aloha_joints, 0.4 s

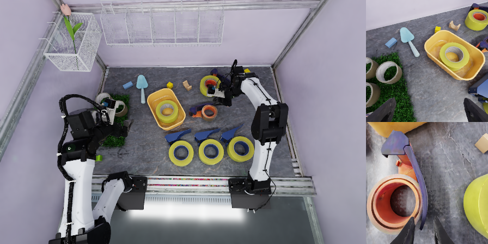R joints 7 129 106 -63 -35 -81, 436 -151 68, -1 58 -82, 100 -3 -3, 25. L joints 12 51 54 -48 23 21, 266 287 233, 71 -26 -65, -33 -94 1, 91. Camera 0 0 851, 38 3 -93, 2 -100 -3
[0.201, 0.883, 0.937, -0.837, 0.399, 0.364, 0.99, 0.123, 2.259, 1.857, -1.103, -0.612, -1.406, 0.27]

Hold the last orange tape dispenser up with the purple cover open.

[0.201, 0.883, 0.937, -0.837, 0.399, 0.364, 1.00, 0.140, 2.336, 1.951, -1.103, -0.609, -1.396, 0.26]
